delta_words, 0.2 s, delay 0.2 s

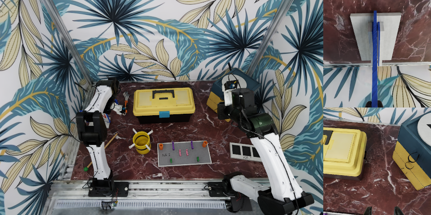R 253 635 435, -11 65 75, 99 -1 15, 22. L -368 840 544, -52 85 -2, 0 -2 -100, 4. Camera 974, -2 83 56, 100 2 0

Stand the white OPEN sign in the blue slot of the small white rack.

R left 6 up 4 away 9 tipaway 5 ccw 5 tipright 2 open 1 L down 7 ccw 1 tipright 2 open 20
